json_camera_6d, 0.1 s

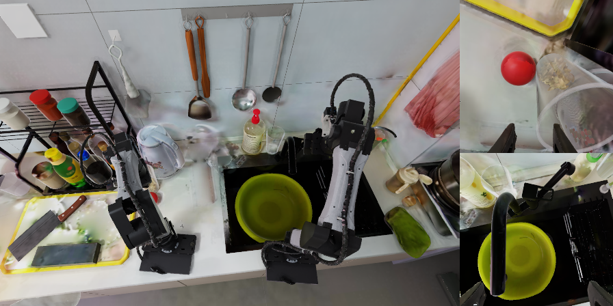R 298 -17 772, 4 8 100, 100 8 -5, 93. L -328 112 903, -4 48 88, -44 -80 41, 35. Camera 957, 1 -56 -83
{"right": {"position": [0.298, -0.017, 0.772], "rotation": [0.087, -0.993, 0.077, 0.995, 0.083, -0.049], "gripper": 0.093}, "left": {"position": [-0.328, 0.112, 0.903], "rotation": [-0.898, 0.365, -0.244, -0.437, -0.798, 0.414], "gripper": 0.035}}

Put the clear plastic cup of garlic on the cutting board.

{"right": {"position": [0.298, -0.018, 0.772], "rotation": [0.087, -0.993, 0.076, 0.995, 0.083, -0.049], "gripper": 0.093}, "left": {"position": [-0.330, 0.116, 0.914], "rotation": [-0.898, 0.365, -0.245, -0.437, -0.795, 0.420], "gripper": 0.035}}
